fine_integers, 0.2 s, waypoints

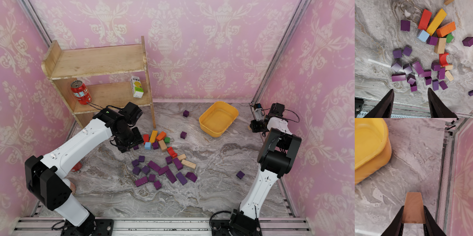R 497 -492 66, 57 8 -81, 17 -99 2, 28. L 289 126 189, 17 -10 -98, 45 -88 17, 52. Camera -125 -60 886, 64 0 -77, 0 -100 0
49716,-49244,6644,-29534,-2566,-9469,2848,28900,12649,18911,29066,7123,2146,5235

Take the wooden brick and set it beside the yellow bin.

48954,-48680,4607,-29443,-2413,-8864,2342,28904,12646,18886,29068,7132,2139,5156
